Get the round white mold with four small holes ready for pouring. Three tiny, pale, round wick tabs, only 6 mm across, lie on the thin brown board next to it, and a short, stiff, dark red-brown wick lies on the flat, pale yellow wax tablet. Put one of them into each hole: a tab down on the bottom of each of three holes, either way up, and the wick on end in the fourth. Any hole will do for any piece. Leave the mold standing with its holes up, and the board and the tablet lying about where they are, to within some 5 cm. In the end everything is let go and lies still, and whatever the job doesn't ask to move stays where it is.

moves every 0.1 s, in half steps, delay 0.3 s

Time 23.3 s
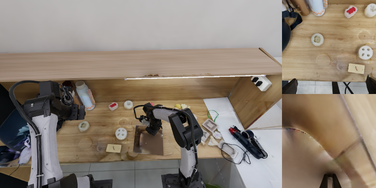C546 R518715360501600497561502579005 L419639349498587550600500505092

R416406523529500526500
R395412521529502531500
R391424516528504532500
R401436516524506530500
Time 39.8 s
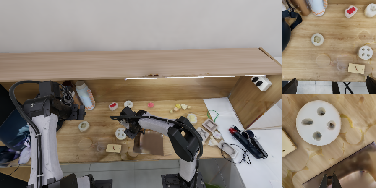C546 R479699353476595518559500581006 L419639349498587550600500505092

R450494513509506516500
R457494509508504514500
R464492508506504513500
R469490508505504511500
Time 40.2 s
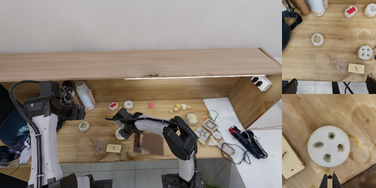C546 R471700355468592523559501581006 L419639349498587550600500505092

R472492505505504511500
R472490505505504511500
R473490504505504511500
R476494505504506509500
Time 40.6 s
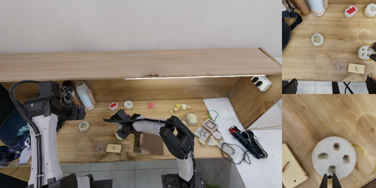C546 R466702356465590525559501581006 L419639349498587550600500505092

R482494503503506508500
R488494501501504504500
R493490500502504503500
R491488501503504505500
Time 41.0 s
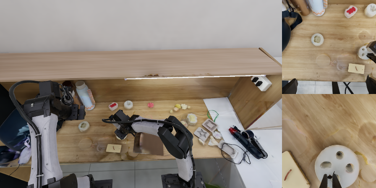C546 R463702357461588526559502581006 L419639349498587550600500505092

R491486501503504505500
R492486503503504505500
R494488502
R497488502
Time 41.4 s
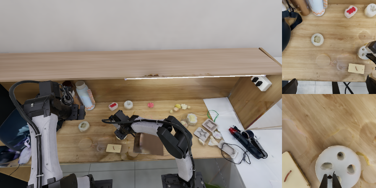C546 R463703357461588526559502581006 L419639349498587550600500505092

R498490501
R498490501
R501492502
R500490500
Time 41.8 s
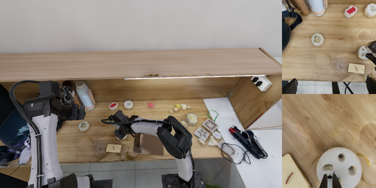C546 R462702357461588527560502580006 L419639349498587550600500505092

R500492500
R500492500
R500492500
R500492500
R500494500
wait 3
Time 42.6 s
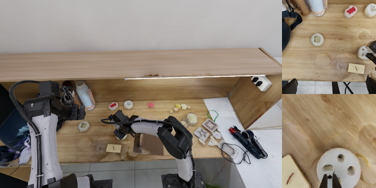C546 R462701357460587528561502580006 L419639349498587550600500505092

hold
R499510498
R499518498
R498524497
R503528493
R507534493495500493500
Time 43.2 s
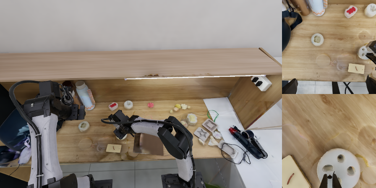C546 R461701357459587529561502580006 L419639349498587550600500505092

R507540493495500493500
R508542494495500493500
R509546491495500493500
R509548491494500492500
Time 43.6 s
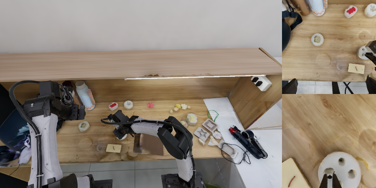C546 R460700357458586530560502580006 L419639349498587550600500505092

R509546491494500492500
R510544493494500492500
R510544493493500490500
R511544492493500490500
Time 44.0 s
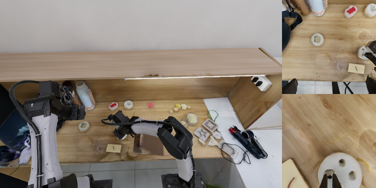C546 R460701358457585531560502580006 L419639349498587550600500505092

R511544492493500490500
R510542493493500490500
R510538493494500492500
R508526494495500493500
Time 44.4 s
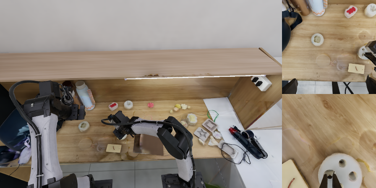C546 R460701358457585531560502580006 L419639349498587550600500505092

R505512497
hold
hold
hold
